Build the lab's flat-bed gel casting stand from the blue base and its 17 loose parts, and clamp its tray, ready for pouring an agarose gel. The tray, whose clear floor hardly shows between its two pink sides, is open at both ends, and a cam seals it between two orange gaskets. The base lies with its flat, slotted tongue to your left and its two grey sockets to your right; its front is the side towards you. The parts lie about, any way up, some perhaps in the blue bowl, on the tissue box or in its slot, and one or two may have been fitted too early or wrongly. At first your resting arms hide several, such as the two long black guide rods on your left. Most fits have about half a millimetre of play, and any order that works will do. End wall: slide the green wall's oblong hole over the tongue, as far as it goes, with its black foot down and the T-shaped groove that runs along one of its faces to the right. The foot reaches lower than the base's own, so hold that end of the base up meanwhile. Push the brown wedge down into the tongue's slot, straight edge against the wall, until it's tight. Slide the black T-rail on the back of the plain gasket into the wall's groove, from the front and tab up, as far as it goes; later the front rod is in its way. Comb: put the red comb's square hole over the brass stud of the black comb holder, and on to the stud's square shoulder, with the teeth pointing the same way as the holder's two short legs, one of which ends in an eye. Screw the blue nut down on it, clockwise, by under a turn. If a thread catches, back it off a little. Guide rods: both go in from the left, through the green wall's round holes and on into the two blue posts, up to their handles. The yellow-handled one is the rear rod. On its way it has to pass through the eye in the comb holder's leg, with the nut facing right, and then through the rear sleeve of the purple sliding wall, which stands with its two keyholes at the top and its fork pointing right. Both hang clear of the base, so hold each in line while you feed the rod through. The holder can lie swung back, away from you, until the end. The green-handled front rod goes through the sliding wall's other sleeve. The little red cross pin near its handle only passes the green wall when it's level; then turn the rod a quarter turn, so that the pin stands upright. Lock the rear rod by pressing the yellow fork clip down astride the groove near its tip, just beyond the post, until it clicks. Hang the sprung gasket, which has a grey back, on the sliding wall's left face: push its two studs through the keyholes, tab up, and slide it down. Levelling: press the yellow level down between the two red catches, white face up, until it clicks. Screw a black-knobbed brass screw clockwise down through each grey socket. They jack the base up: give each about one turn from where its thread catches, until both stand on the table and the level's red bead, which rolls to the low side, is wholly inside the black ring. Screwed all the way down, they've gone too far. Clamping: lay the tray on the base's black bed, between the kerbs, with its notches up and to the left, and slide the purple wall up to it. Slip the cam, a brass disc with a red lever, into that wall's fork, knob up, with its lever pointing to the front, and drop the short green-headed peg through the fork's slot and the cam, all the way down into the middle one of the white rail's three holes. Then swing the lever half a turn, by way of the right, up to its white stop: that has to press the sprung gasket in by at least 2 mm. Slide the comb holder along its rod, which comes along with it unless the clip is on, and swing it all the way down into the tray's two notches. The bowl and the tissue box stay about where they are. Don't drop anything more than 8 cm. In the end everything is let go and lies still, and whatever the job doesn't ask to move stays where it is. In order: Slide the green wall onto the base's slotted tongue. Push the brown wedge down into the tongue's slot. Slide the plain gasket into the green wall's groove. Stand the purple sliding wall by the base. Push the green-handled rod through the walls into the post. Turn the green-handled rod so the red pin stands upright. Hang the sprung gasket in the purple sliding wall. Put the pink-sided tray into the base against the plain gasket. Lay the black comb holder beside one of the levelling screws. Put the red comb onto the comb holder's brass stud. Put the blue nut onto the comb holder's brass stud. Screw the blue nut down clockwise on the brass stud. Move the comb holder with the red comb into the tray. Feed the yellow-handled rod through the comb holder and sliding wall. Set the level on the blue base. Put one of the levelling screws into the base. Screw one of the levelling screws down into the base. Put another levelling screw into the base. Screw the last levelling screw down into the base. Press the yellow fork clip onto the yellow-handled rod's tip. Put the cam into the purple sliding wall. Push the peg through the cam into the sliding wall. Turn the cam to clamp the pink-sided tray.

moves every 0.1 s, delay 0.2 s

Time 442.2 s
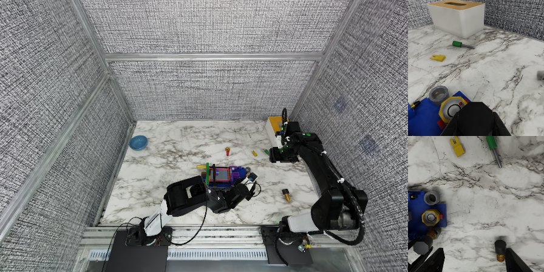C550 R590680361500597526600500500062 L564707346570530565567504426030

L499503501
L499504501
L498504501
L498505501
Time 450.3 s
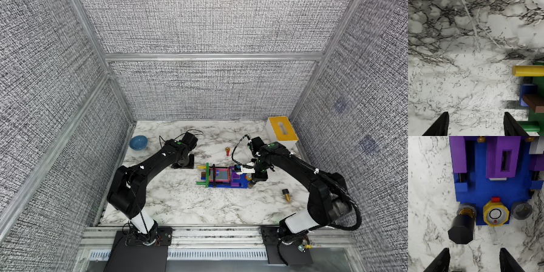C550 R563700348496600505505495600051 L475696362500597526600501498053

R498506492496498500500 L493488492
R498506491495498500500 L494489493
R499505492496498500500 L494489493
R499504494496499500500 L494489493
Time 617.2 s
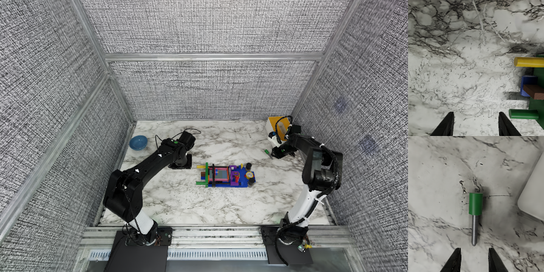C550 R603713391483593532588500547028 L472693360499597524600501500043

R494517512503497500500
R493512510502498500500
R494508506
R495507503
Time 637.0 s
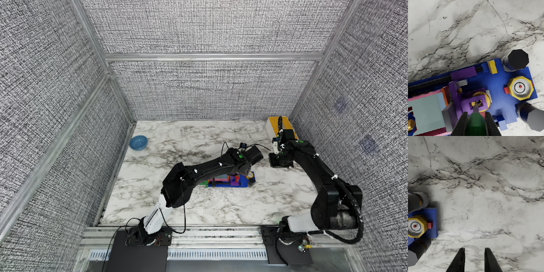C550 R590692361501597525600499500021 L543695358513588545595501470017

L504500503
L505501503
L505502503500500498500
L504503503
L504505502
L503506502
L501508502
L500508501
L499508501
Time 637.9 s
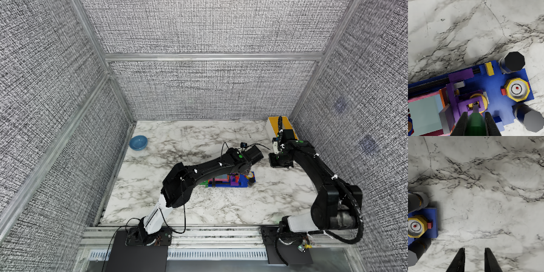C550 R590692361501597525600499500021 L544695359515588545595499470017

L499507501
L499507501
L499507501
L499506501
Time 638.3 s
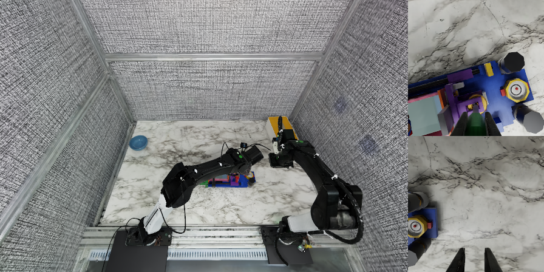C550 R590692361501597525600499500021 L544695359515588545595499470017

L499504501
L500503500
L500503500
L500502500
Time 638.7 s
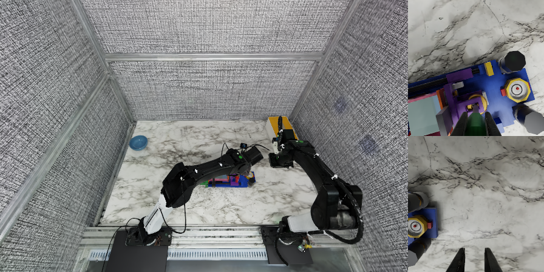C550 R590692361501597525600499500021 L544696359515588545595499470017

L499502500
L500502500
L500502500
L499502500
L500502500
L500502500
L500502500
L499502500
L499503501
L499505502
L498506503501500500500
L498507503
L498508503
L498505503
L497504503
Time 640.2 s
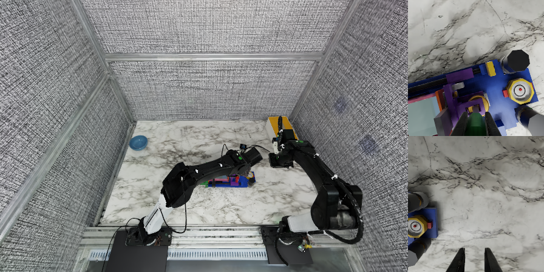C550 R590692361501597525600499500021 L544699359515588545595499470017

L496503502500500500500
L497500502
L498497502
L498497502
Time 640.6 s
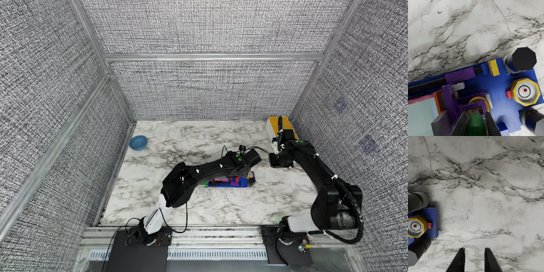C550 R590692361501597525600499500021 L543701359514588545595499470017

L498497502
L498497502
L498497502
L498496502
L499496501
L500496501
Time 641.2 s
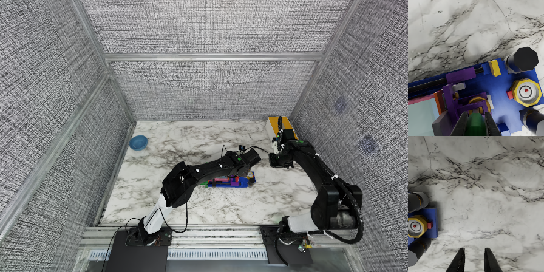C550 R590692361501597525600499500021 L543701359514589544595499470017

L500496501
L500496501
L500496501
L500496501
L500497501
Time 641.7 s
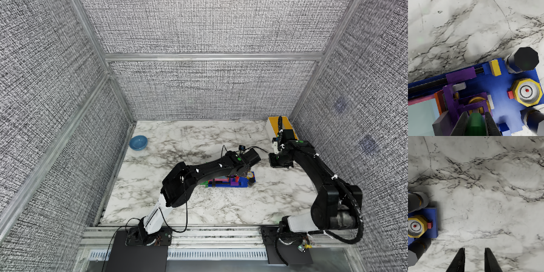C550 R590692361501597525600499500021 L543701359515588544595499470017

L500498501
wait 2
L501502501
L502504501501500499500
L502507501
L502509501
L502510501
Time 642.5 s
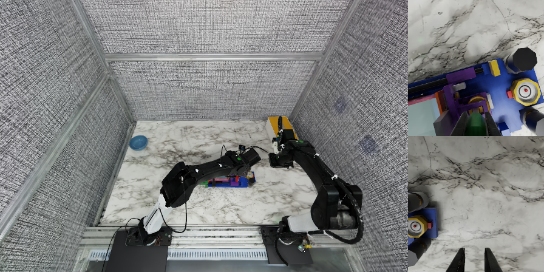C550 R590692361501597525600499500021 L543701359515588545595499470017

L502511501
L502512500
L502512500
L501512499500500500500
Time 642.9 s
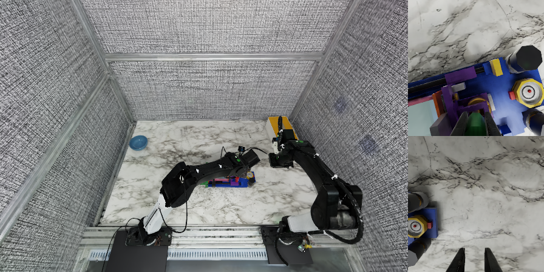C550 R590692361501597525600499500021 L543703359515588545595499470017

L500511499499500501500
L500509499
L500508498
L500508499
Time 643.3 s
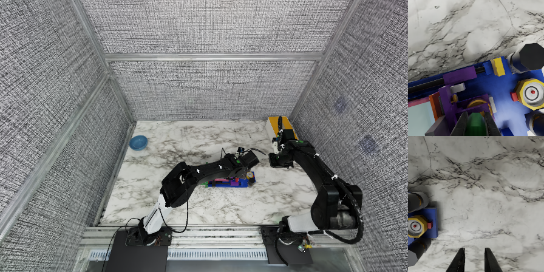C550 R590692361501597525600499500021 L543705359516588545595499470017

L500508498
L500508498
L500508499
L500508499
L500508498
L500508499
L500508499
L500507499
L500507499
L500507499
L500505499
L500502499
hold
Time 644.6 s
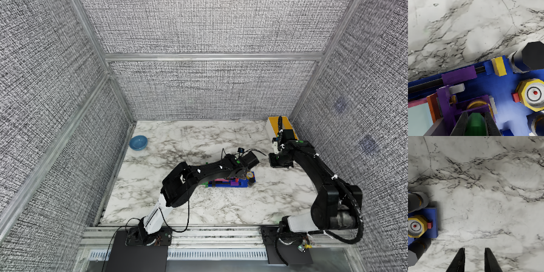C550 R590692361501597525600499500021 L543706359515588544595499470017

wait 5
L501500500
L501499502
L501499502
L502499501
L502499501500500499514
L501499501500500499511
L502498501500500499507
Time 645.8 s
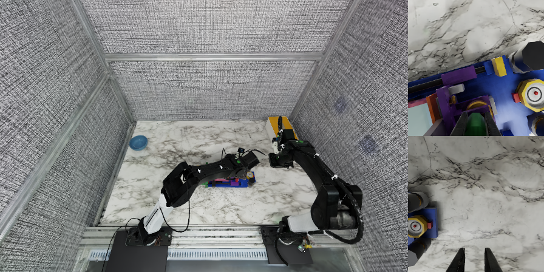C550 R590692361501597525600499500021 L543706359515589544595499470020

L501496501
L501496501
L501496501
L498488494
L495479487499500501500
L490469481499499501506
L486459478498498501506
L473450475496495501500
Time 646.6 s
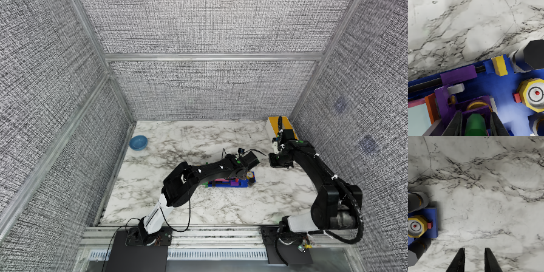C550 R590692361501597525600499500021 L542707358514589543595500470030

L463447475494493501500
R487494496496501502500 L444452475491488501500
R475488493492503503500 L428460473487484502500
R450486490487503504500 L420480475485482502500
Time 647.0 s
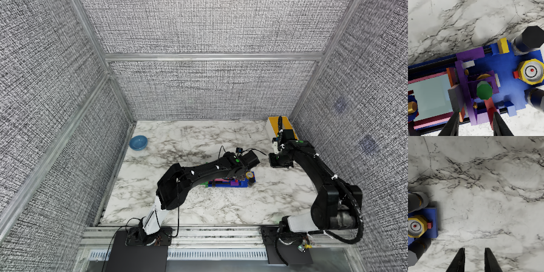C550 R590692360501597525600499499021 L535694351510591539596500474033

R432487489485504505500 L420495478484481502500
R418497479483504503500 L437513483487485501500
R414505470482504500500 L454522488491488500500
R423511466485503498500 L474520492495493499500
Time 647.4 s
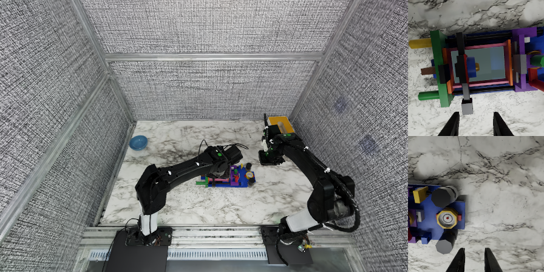C550 R569689359497599513600503503021 L511692346502596527600501492033

R434514468489502498500 L488514497498496499500
R461513477493501498500 L498501500501498497500
R479511487496500498500 L501496500502499497500
R492504496 L499496499501499497500
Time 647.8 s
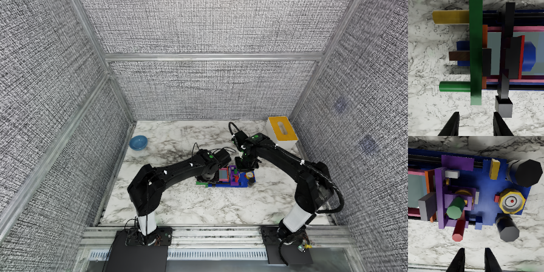C550 R545695349499600500600501508021 L504699345497598522600504497033

R497501499 L498495498
L497495497
L497495498
L497494498
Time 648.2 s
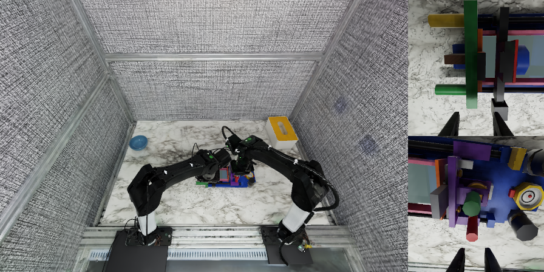C550 R543696348499600498600501507021 L504699345499597523600502497033

L498495499
L499497499
hold
hold
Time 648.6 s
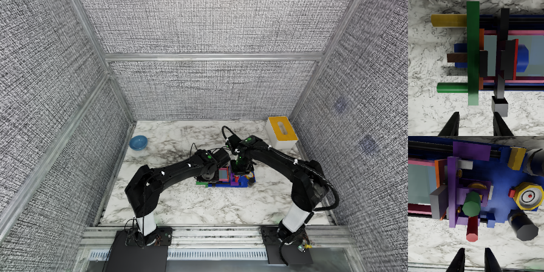C550 R543696348500600498600501506021 L504698345500597523600500498033

hold
hold
hold
hold
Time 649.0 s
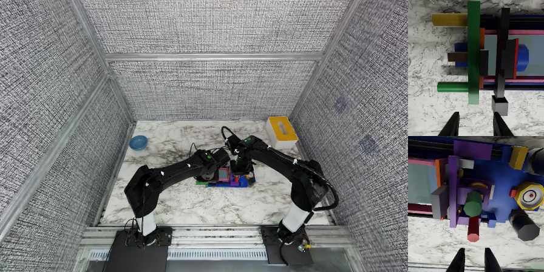C550 R543696348500600498600501507021 L504698344500597523600500498033

hold
hold
R500506500501501500500 L502512505
R499512500501502500500 L503524509501501499500
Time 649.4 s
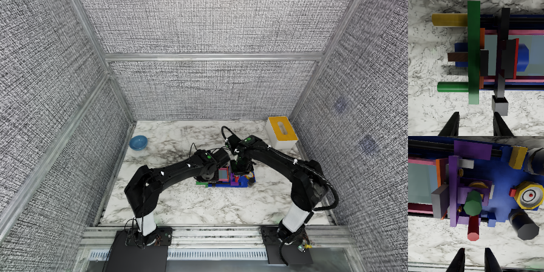C550 R543696348500600498600500507021 L504698344500597523600500498033

R499512500 L502532510
R500511500 L502535510
R499514503501501500500 L503526507500502501500
R498520504502501501500 L502517504499502501500
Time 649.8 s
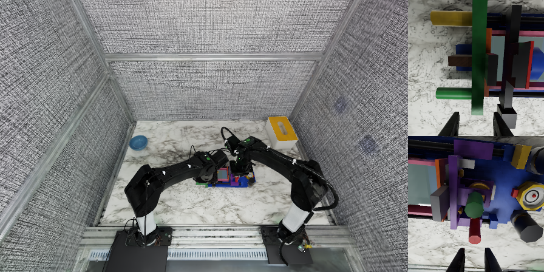C550 R543698348500600498600500505021 L502705346500597523600500500033

R500523501501501500500 L503509503
R502521498500500499500 L501508502
R502514499 L500508501
R501509500 L500508501
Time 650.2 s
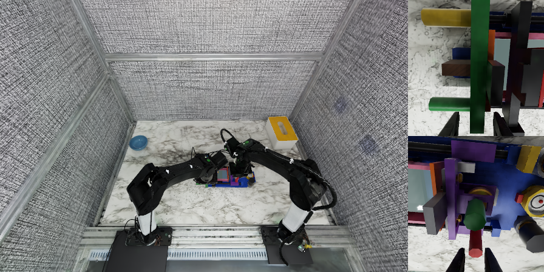C550 R542702348500600498600500505021 L503707347500597523600500500033

R501507500 L500508500499502502500
R502506500 L500508500499502502500
R503506499 L500507500499501502467
R503506499 L500504500499501502467
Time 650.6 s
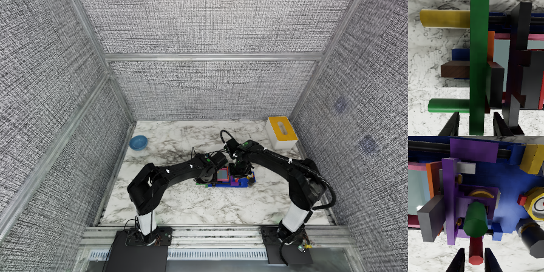C550 R542703348499600499600501505021 L503708347500597523600500499033

R503505499 L498502500500500502482
R501502500 L498501500500500502482
L498502500500500502482
L498503500
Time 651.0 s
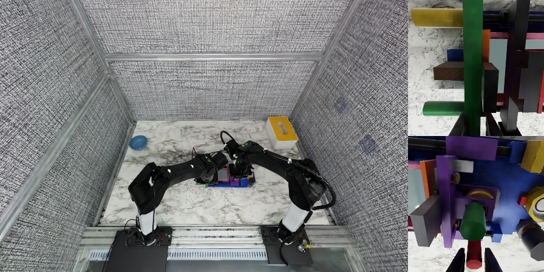C550 R543705348500600499600500505021 L503708347501597523600499498019

L498505501
R503500500500497500500 L498505500
R505500501500493500500 L498505501
R504500501500493500500 L498505500
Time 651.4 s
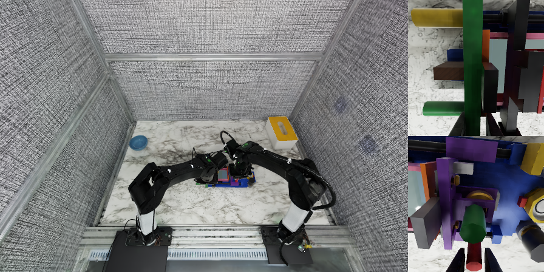C550 R543705348500600499600500505021 L504708347501597523600499498019

R503499502500495501500 L498505500
R502498502 L498505500
R502498502 L498505501
R502498501 L498505501
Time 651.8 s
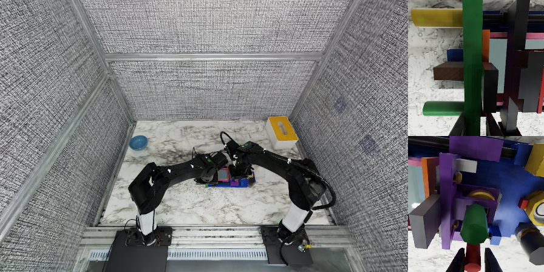C550 R543705348500600499599500511021 L504708347501597523600499498019

R502498501 L498505501
R501498501 L498505500
R500498500 L498505500
R500498500 L498505501
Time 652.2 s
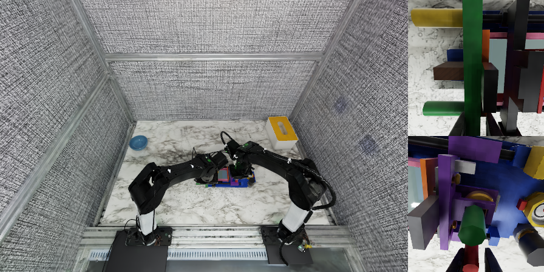C550 R544705348500600499599500511021 L504708347501597523600499498019

R499498500 L498505501
R499498500 L498505501
R499498500 L498505500
R499498500 L498505501
L498505501
L498505501
L498505500
R502498500501492500500 L498505500
R504498501501484500500 L498505501
R505499501501481500500 L498505501
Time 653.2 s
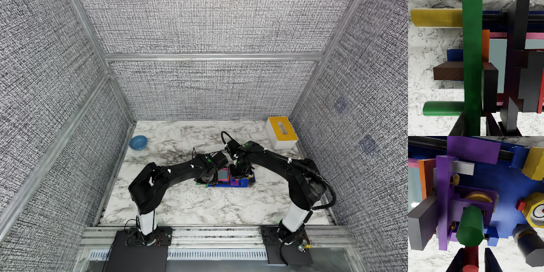C550 R544705348500600499599500513021 L504708347501597523600500498019

R506500501500481500500 L498505500
R506501500500482499500 L498505500
R505501500500482499500 L498505501
R505501500500482499500 L498505501
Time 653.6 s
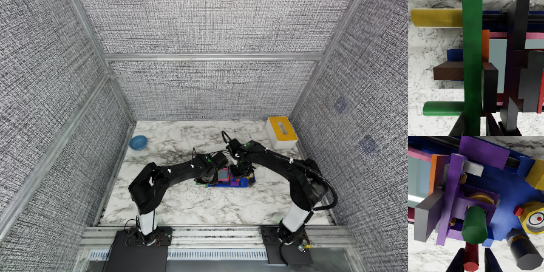C550 R545704349499600499596501529021 L504708347501597523600500498019

R506501500500482500500 L498505500
R507501501500483500500 L498505500
R506501501500483500500 L498505501
R505501502500483499500 L498505501
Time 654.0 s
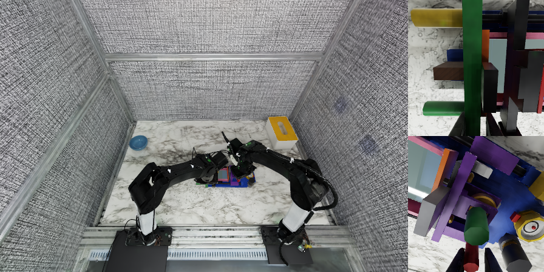C550 R546705350499600499589501545021 L504708347501597523600500498019

R504501501500482499500 L498505500
R505501502500482499500 L498505500
R505501502500482499500 L498505501
R505501503500483499500 L498505501
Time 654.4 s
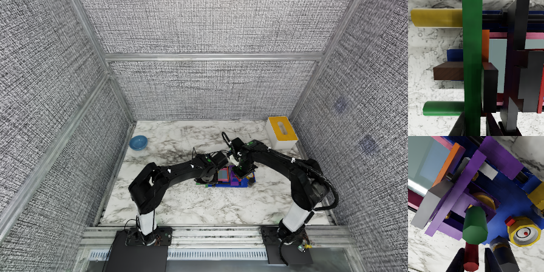C550 R547704350499600499581501559021 L504708347501597523600500498019

R505501503500483500500 L498505501
R505501503500483500500 L498505500
R505501504500483499500 L498505501
R503501503500482499500 L498505501
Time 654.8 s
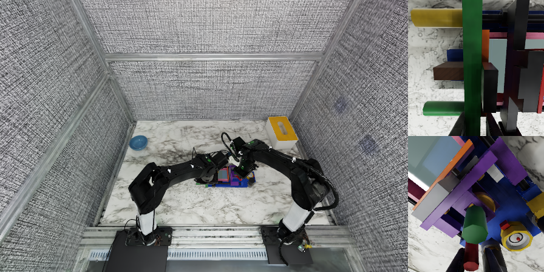C550 R549704351499600499571501570021 L504708347501597523600500498019

R503501504500482499500 L498505500
R503501504500482499500 L498505501
R503501505500483499500 L498505501
R502501506500483499500 L498505500
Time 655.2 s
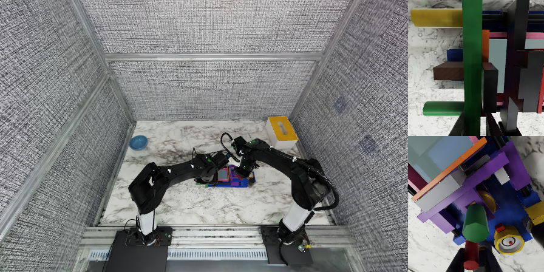C550 R550704352499600499558501581021 L504708347501597523600500498019

R502501507500483499500 L498505500
R502501507500483500500 L498505501
R502502507500483499500 L498505501
R501503507499483499500 L498505501
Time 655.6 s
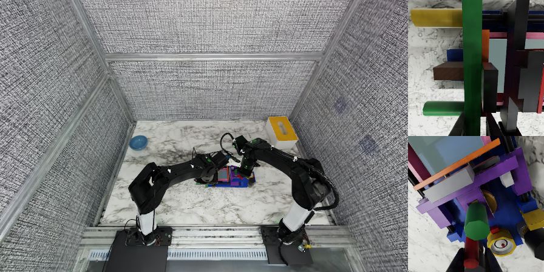C550 R551704353499600500545501589021 L504708347501597523600500498019

R500503507499482499500 L498505500
R501504507499482499500 L498505500
R501505506498483499500 L498505501
R501505506498483499500 L498505501
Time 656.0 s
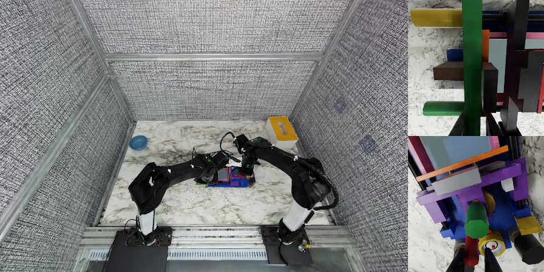C550 R552704355498600501530500595021 L504708347501597523600500498019

R500504507498483499500 L498505500
R500504506498484499500 L498505501
R500504505498486499500 L498505501
R500505504498488499500 L498505500
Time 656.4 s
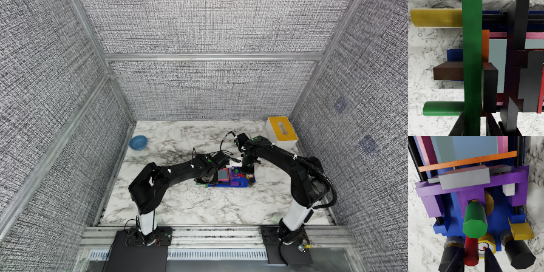C550 R552704357498600501515499599021 L504708347501597523600500498019

R499505503498489499500 L498505501
R499505503498489499500 L498505500
R499505503498489499500 L498505500
R499505504498489499500 L498505501
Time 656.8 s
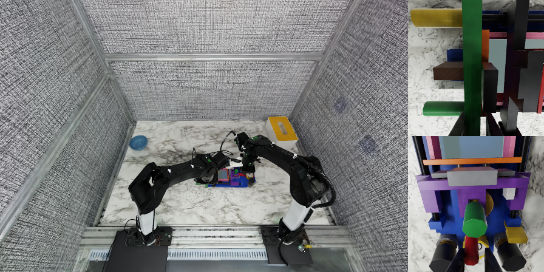C550 R552703358498600501504499600021 L504708347501597523600500498019

R499505504498490499500 L498505501
R499505504498490499500 L498505501
R499505504497490499500 L498505500
R499505504497492499500 L498505501
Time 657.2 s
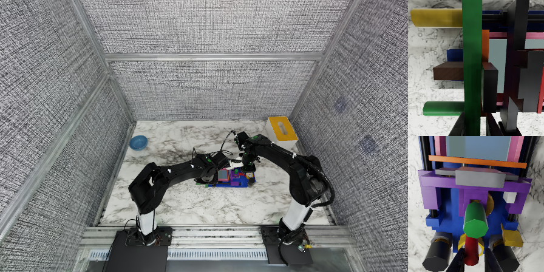C550 R552703358498600501494499600021 L504708347501597523600500498019

R499505503497494499500 L498505501
R499506501498496499500 L498505501
R499505501498498499500 L498505500
R500506501 L498505501
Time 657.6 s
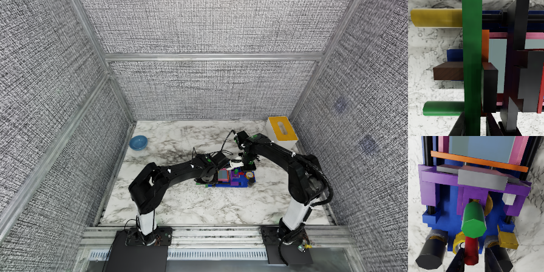C550 R552703359498600501487499599021 L504708347501597523600500498019

R500506501 L498505501
R500505500 L498505501
R499502500 L498505501
R499500501 L498505501
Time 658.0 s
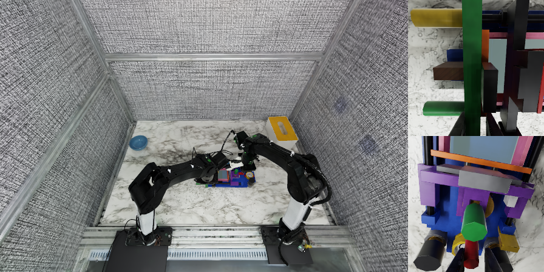C550 R552705359499600499486500599021 L504708347501597523600500498019

L498505501
L498505501
L498505501
L498505501
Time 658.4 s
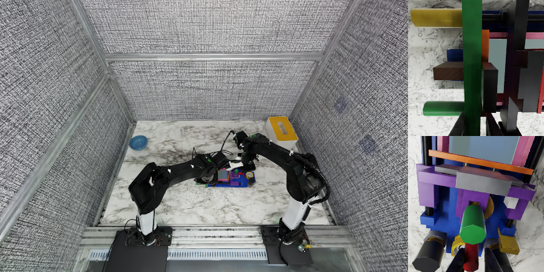C550 R552705360499600499486501599021 L504708347501597523600500497019

L498505500
L498505500
L498505501
L498505501
L498505501
L498505501
R499500498500505500500 L498505501
R498500496500510500500 L498505500
R499500494500513500500 L498505501
R500500494499514499500 L498505501
R501498491499512499500 L498505500
R502497489498510498500 L498505501
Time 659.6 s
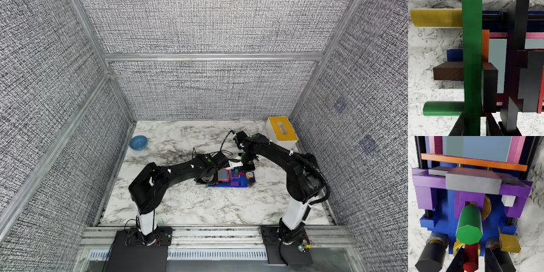C550 R552705360499600499496501600021 L504708347501597523600500497019

R503486488497505498500 L498505501
R505475488497501498500 L498505501
R506469495 L498505501
R508468500500499500500 L498505501
